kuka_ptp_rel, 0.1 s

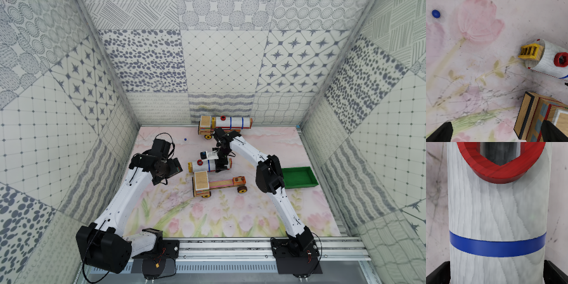R joints 34 146 135 -69 -17 -63, 412 36 43, -4 33 -94, 99 14 1, 87. L joints -13 71 68 -64 -3 -39, 275 252 188, 37 -6 -93, 41 -89 22, 86. Camera -112 59 894, 63 -1 -78, -1 -100 0

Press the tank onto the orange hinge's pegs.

R: PTP_REL {A1 0.00, A2 -0.09, A3 -0.26, A4 0.20, A5 -0.07, A6 0.04}
R: GRIP(87.4)
L: GRIP(87.4)
